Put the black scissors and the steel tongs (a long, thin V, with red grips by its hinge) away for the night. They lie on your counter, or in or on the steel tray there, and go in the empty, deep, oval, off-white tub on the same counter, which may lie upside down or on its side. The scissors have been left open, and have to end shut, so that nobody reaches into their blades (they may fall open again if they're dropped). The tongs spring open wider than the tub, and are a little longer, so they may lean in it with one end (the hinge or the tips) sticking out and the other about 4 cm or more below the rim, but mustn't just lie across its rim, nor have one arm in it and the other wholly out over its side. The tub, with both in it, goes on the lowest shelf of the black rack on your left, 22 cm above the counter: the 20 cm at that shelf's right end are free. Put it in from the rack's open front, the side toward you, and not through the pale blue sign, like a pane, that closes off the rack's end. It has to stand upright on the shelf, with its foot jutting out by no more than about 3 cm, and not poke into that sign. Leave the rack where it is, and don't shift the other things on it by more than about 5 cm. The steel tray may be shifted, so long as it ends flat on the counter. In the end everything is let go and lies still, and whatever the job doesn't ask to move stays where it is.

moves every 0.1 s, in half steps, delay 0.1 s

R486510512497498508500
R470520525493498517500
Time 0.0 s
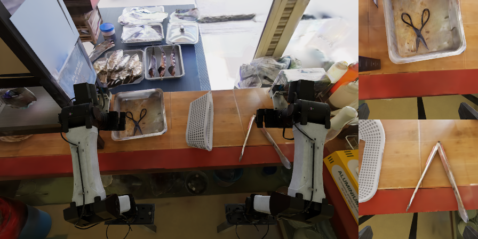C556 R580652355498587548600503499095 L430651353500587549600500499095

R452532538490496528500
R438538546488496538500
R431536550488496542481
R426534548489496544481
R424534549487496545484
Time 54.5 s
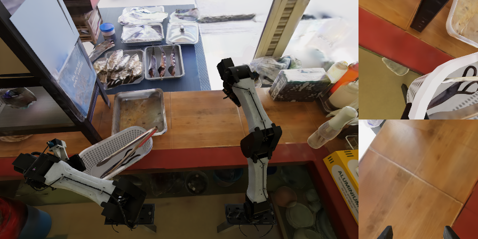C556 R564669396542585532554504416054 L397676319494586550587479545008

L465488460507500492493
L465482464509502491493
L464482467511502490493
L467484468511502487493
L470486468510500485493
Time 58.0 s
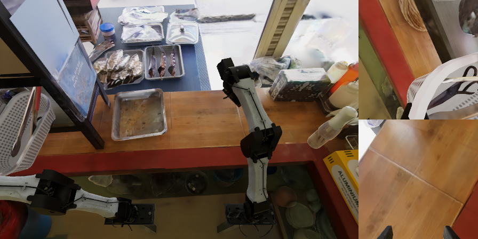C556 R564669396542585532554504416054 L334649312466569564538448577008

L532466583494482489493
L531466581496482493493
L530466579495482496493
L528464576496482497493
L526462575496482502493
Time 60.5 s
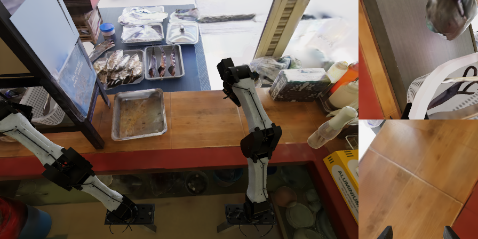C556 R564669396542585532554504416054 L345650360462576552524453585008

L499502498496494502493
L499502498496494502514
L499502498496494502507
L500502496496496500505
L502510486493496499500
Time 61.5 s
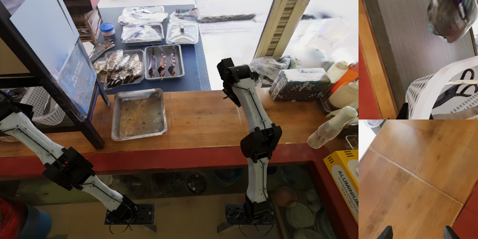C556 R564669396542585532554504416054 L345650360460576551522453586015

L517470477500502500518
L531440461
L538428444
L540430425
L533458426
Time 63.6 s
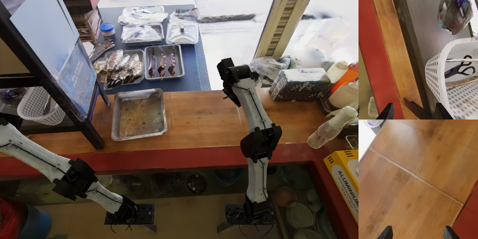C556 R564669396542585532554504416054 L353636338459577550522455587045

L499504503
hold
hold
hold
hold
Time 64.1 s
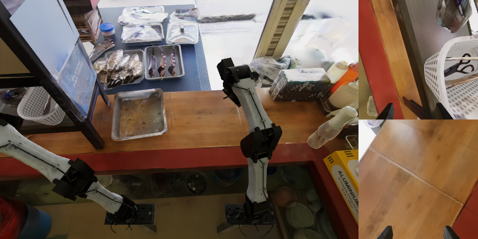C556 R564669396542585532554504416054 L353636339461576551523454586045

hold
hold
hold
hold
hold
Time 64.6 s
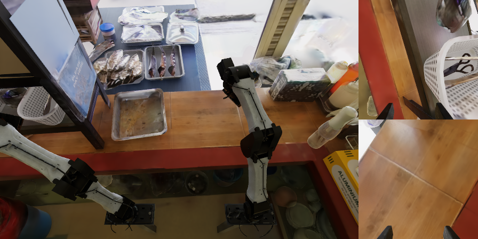C556 R564669396542585532554504416054 L353636339461576551523454586045

hold
hold
hold
hold
hold
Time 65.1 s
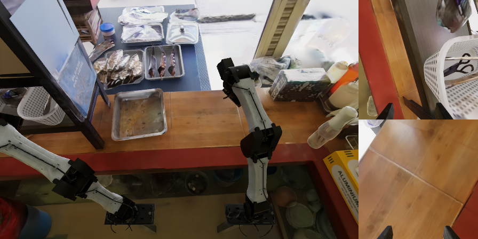C556 R564669396542585532554504416054 L353636339461576551523454586045

hold
hold
hold
hold
hold
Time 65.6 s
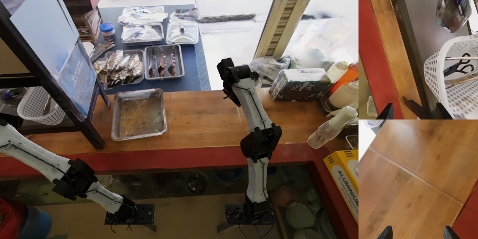C556 R564669396542585532554504416054 L353636339461576551523454586045

done
